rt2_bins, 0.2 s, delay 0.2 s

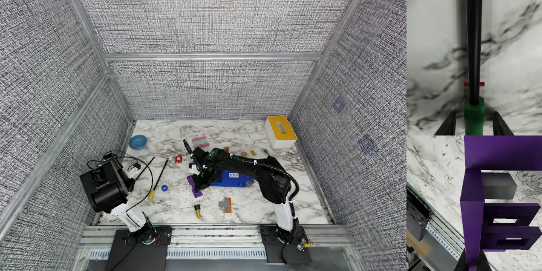R 183 88 86, -33 40 -85, 42 -75 -51, 8. L 228 464 13, -2 2 -100, -45 -89 -1, 36. Camera -138 52 897, 64 0 -77, 0 -100 -1

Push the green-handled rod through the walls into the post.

0 128 123 137 121 130 126 255 127 128 128 128 129 128 255
